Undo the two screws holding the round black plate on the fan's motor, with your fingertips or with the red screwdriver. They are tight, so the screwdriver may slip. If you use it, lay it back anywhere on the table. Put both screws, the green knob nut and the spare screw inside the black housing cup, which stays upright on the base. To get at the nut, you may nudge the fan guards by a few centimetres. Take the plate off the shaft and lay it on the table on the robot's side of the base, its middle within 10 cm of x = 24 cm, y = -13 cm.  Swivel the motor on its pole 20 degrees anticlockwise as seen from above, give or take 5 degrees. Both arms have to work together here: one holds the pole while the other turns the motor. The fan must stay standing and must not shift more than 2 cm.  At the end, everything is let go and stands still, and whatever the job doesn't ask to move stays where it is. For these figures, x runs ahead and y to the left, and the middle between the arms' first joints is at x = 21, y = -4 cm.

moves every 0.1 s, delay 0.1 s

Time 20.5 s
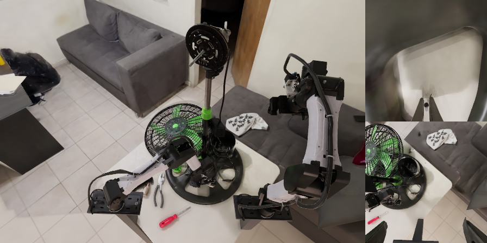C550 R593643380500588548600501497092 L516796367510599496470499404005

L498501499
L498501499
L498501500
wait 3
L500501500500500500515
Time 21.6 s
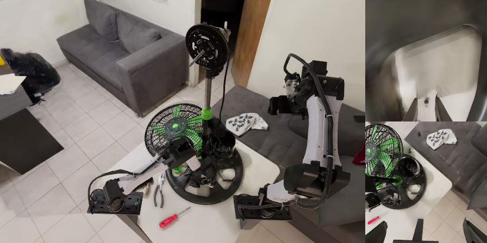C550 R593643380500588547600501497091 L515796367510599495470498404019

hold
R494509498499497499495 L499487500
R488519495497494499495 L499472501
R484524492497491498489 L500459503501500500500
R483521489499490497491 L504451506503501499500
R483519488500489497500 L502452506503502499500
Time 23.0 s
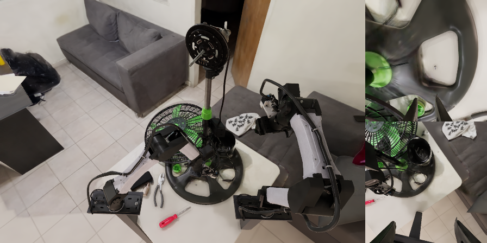C550 R580665373492592539598499522067 L517762370514599504464508407019

R488517491500492497500 L492470512507503501500
R488517492500492497500 L493469514508503500500
R487521492501491497500 L489468512508503501500
R485526489500489497500 L488462513509503501500
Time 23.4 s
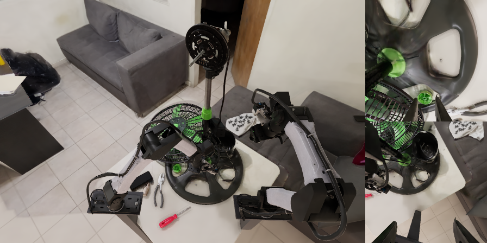C550 R574674370490593536595498532067 L516749373517598510460516410019

R489518491500492498500 L491469512507502501500
R489518493500492498491 L491469512508502501500
R487521494500491498491 L488469511508503502500
R485527491499489497500 L487462511509504502500
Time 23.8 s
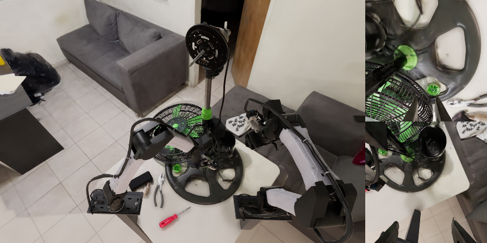C550 R571681368488593534592497539059 L516739375519597515458522412019

R490519492500491497500 L491470511508502501500
R490519493500491498493 L491469511508502500500
R488521495501491498493 L487470510508503501500
R485527493499489498500 L486464510509503501500
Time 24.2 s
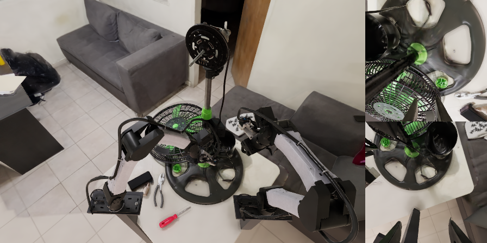C550 R566690366486594531587497549053 L515726377523595522455531416019

R489520493499492498500 L489471510508502501500
R489520494499491498491 L490470510509503501500
R487524495499490497491 L487470509509503502500
R485530493497489497500 L486464510510503501500
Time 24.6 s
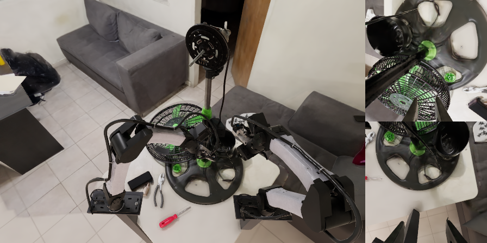C550 R562697364485594529582496557045 L514714379527592529452539421019

R490524493497492497500 L489471510509502501500
R490524494497492497493 L489472509509502501500
R487525496498491497493 L487472508509503502500
R485531494496489497500 L486464509510503501500
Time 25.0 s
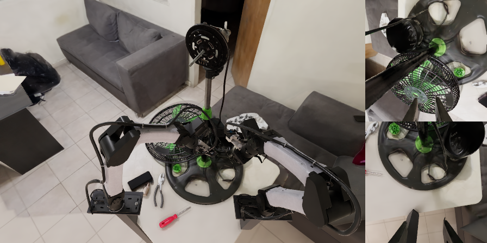C550 R558704363484595526578496563038 L514704381531589535451546426019

R490524493497491497500 L488471508508502501500
R489523494497491498500 L489471508509502501500
R486524496498490498500 L489470509509502501500
R484530495496489497500 L488462510511502500500
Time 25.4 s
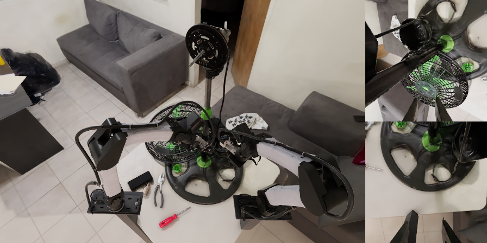C550 R554712363483596522572497570038 L512693382535585540449553432019

R490524494496492497500 L491468510509501500500
R489523495497492497492 L491466510510502499500
R486525498498491498492 L492463511510502499500
R484530497497490498495 L491455512512502498500
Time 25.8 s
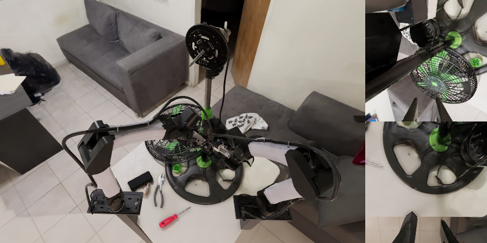C550 R549720363483597518565497576031 L509683383538580545447559439019

R490523494497492497500 L493462511510501498500
R489522495497492498494 L493461511510501498500
R486524498498492499495 L491460511510502498500
R484530498497491498500 L490453511512502497500
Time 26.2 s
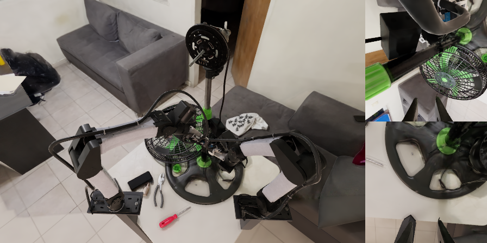C550 R545728363484598515560498580026 L507672384543575550447566446019

R488522497497492498500 L493460510510501497500
R486521499498492499500 L492460508510501497500
R481521505500492500500 L490461509510501498500
R478525506499491500500 L488455509511502497500
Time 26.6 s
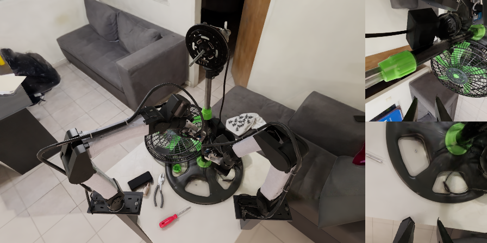C550 R541739362486599509553500585026 L505659385548567557449574456019

R482517506500493501500 L492461508510501497500
R481517508501493502500 L491461507510502497500
R478520509501493502500 L490461506510502498500
R476526508499492501500 L488455507511502497500
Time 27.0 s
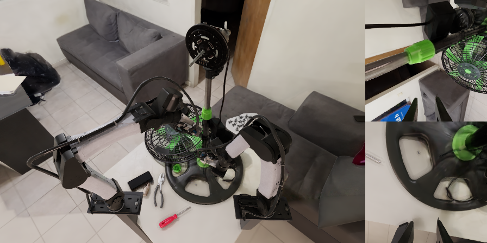C550 R538745363486599508549500587026 L502649387551560561451579464019

R481518505499493501500 L492462504508502497500
R481518506500493502500 L493462503509503497500
R479521507501493503500 L492462503509503497500
R477528506500492503500 L490456503510503496500
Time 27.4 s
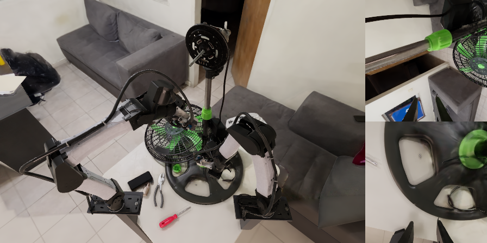C550 R534753365486599507544500590026 L499637387555552565453584474019

R482520502499493502500 L492463502508502496500
R481520503499493502500 L493462501509503496500
R478523505500493503500 L493462501510503497500
R476529505500492503500 L492455502511504497500
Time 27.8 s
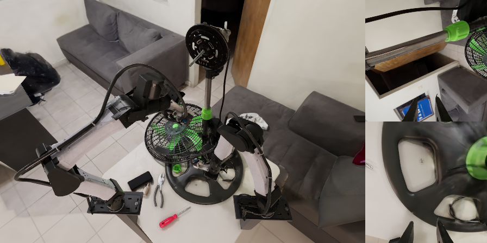C550 R530761366486599506540500592026 L497625387559543568456588483019

R483521501500493503500 L494463501509503497500
R483521501500493503500 L495462500510503497500
R480524503500493503500 L496462499510503497500
R477530502500492503500 L495455500512503496500
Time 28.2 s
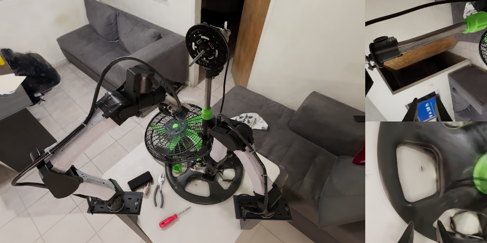C550 R525771368485599506534500594026 L495612387564531570459591496019

R482522500499493502500 L496464501510503497500
R484521499499493502500 L500463500511503497500
R482523502500493503500 L503459500512503496500
R482527500500493503500 L504454500513503495500
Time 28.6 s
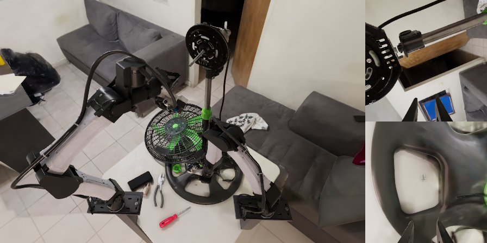C550 R522778368484599505530500595026 L493601386567521571463593507019

R485522498499494502500 L506466501509503497500
R488517498499495502500 L511476503507503499500
R488513500500496503500 L515483506506502500500
R489512499500496503500 L516485506505502500500
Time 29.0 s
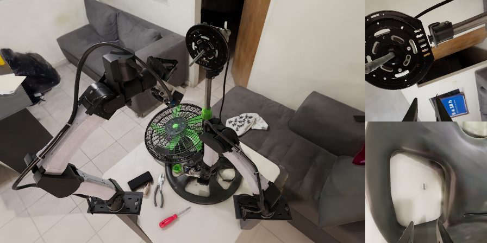C550 R521785368484599505527500596026 L494589385569510571467593518019

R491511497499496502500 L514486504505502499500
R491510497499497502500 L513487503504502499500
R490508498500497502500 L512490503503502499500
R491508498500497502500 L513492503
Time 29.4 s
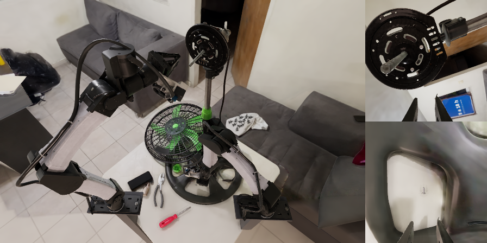C550 R520787368484599505526500596026 L495584385570506571469592523019

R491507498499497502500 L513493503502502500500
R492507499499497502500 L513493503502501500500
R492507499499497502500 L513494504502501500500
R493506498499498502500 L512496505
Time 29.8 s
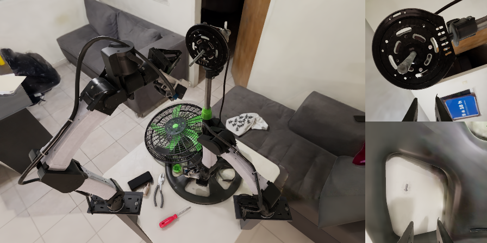C550 R519788369483598505526500597026 L497582384571504570470592526019

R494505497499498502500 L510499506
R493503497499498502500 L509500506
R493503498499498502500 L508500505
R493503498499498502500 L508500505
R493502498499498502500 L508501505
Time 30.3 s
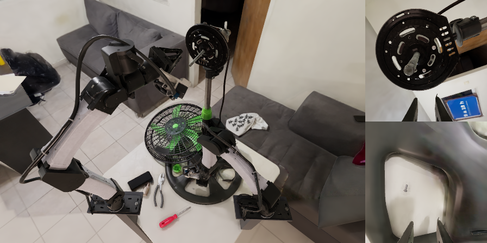C550 R519789368483598504525500597026 L498581385572503570470592527019

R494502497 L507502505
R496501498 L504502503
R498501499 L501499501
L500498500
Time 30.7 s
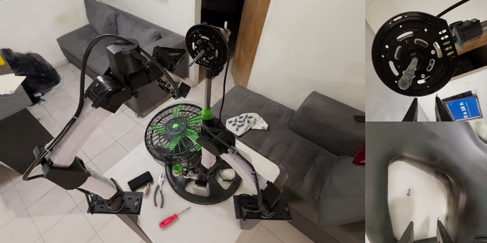C550 R518790368482598503524501597026 L499581385572504569470592527019

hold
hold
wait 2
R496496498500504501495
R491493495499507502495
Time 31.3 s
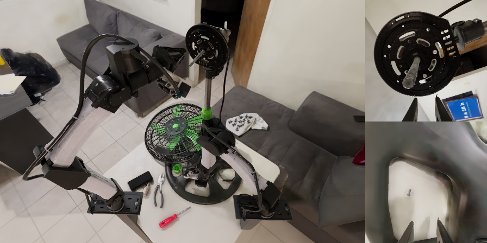C550 R517790368481598503524501597024 L499581385572503569470592527019

R485488490497513502500
R480483487496518503500
R483486492497517503500
R488490498498514503500
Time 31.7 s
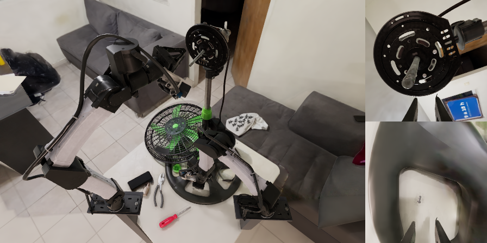C550 R513789363481598502534505594022 L499581385572503569470592527019

R492493503499511502500
R493496504500508502500
R492498504500507502500
R492500503501506502500
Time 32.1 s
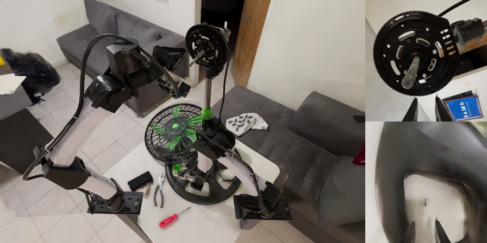C550 R511789363479598503540505592022 L499581385572503569470592527019

R495501502500505502500
R499501500499504500500
R501501499499503499500
hold
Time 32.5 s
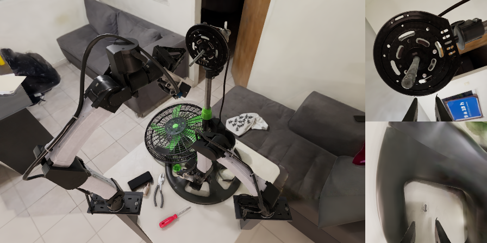C550 R510789364478597504541505591022 L499581385572503569470592527019

hold
R502500499
R502500500
hold
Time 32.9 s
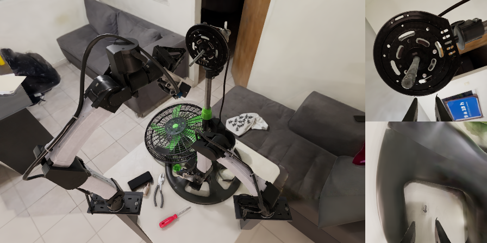C550 R510789363478598504542506590022 L499581385572503569470592527019

hold
hold
hold
R500506500 L505500504
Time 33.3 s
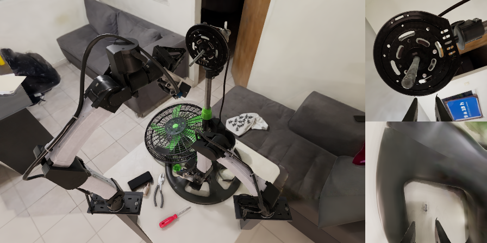C550 R510790363479598504543506590022 L499581386572503569470592526019

R500512500 L510500507
R501517499 L512500508
R502517498 L510499507
R500514499 L506496505
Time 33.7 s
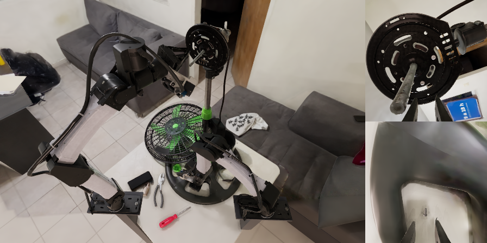C550 R511794363479598503543506590022 L503583388572505569469592526019

R499510500 L504494503
R499507501 L504495502
R500506501 L505496503
R501507500 L506496504
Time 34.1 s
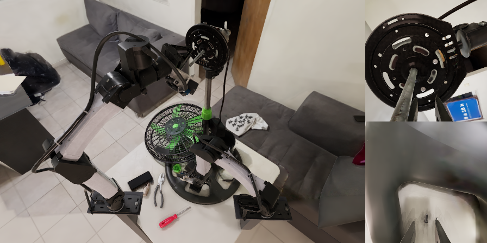C550 R511797362479598503543506590022 L506582390572504569470592526019

R502507500 L506497505
R502505500 L504497503
R501503500 L501497501
R501504500 L499495499
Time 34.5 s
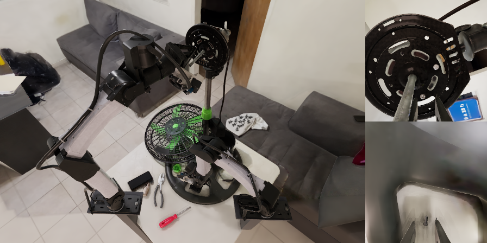C550 R511798362479598503543506590022 L507583391572505569469592526019

R501503500 L498495499
R501503500 L499496499
R501503500 L499497500
R502504500 L499497499
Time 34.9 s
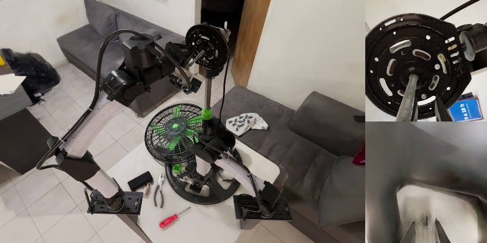C550 R511798362479598503543506590022 L507582391572504569470592526019

R501503500 L499498500
R501503500
R502504500
R502504500
R501503500
R501503500
R502504500
R501503500 L502500502
R501502501 L504501504
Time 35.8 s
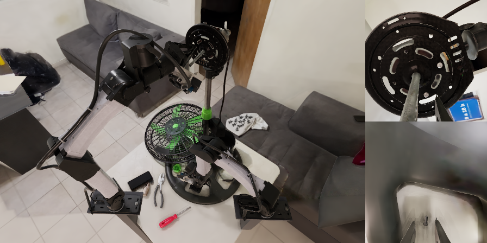C550 R511798362479598503543506590022 L507581391572503569470592527019

R501501501 L505502505
L505502505
L504500505
R501501501501500500495 L502498504
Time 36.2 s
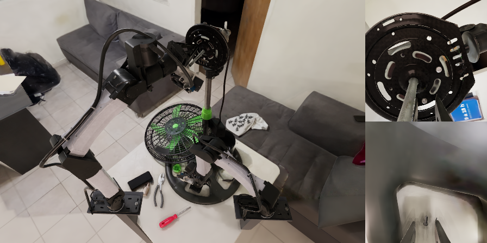C550 R511798362479598503543506590022 L508581392572504569470592526019

R501501501501500500495 L502500503
R501501501501500500495 L502503504
R501501501500500500495 L502504504
R501501500500500500495 L502504504
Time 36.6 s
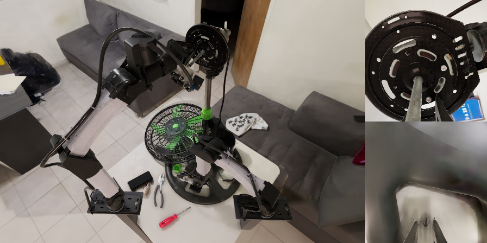C550 R511798363479598504543506590013 L508580392572503569471592527019

R501501500500500500495 L502504503
R501501500500500500495 L503504503
R501501500500500500495 L503504502
R501501499500500500495 L503503502
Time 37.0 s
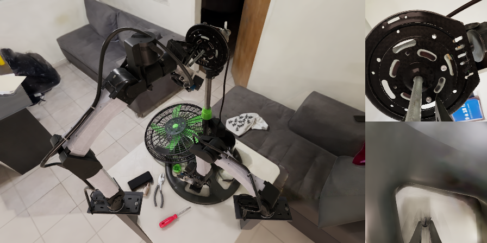C550 R511798363479598504543506590005 L508580392572503569471592527019

R501501499500500500495 L503504502
L502503502
R502501499 L502504502
R502501499499500500508 L502503502
R502501499 L502503503
R502501499 L502503502
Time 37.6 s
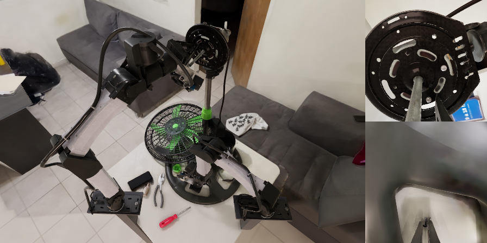C550 R510798363478598504543506590005 L508580392572503569471592527019

L502503502
R501501498 L502503503
R501501498 L502503503
L502503502
L502503502
L502503503
L502503502
L502503502
L502503502
L502503502
L502503502500499501481
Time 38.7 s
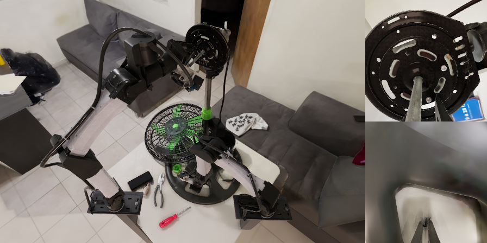C550 R510798363478597504544506590005 L508580392572503569471592527019

L502503502500499500481
L502501502501500500494
L502501502501500500494
L503501501501500500494
L503501501
L502501502
L502501502
L503501501
L503501501
L502501502
L502501502
L503501501
L503501501
L503501502
L502501502
L502500502
L503501501
R502488499 L503500500497501494494
R504476499 L502500500494502489494
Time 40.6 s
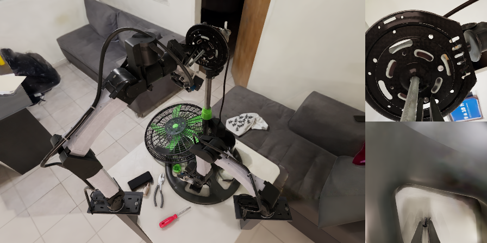C550 R510798363478597504544506590005 L508581392571504570470592526007

R510464500501498500500 L502501500491502485494
R509452507503497501500 L502501500489502483494
R496450520507496505500 L502501500490503485494
R497450525509495507500 L502501500489503484494
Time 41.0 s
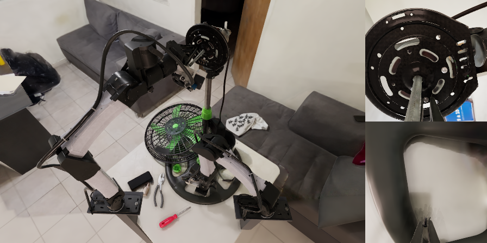C550 R520790358484599499542508590005 L508581392572499570483597519007

R508454521508493506500 L502501500489503484494
R512459518507493505500 L502501500489503485494
R514461520508492505500 L502500500489503484494
R515461522509491505500 L502500500489503484494
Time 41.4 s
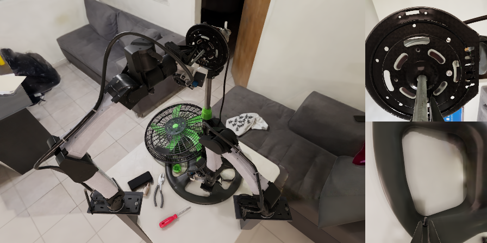C550 R528783358484599499539508592005 L508581392572495569494599512007

R515463522509491505500 L502501500489504485494
R518464523509490505500 L501501500489504484494
R520464523509489505500 L501501499489504484494
R520466523509490505500 L501501500490503485494
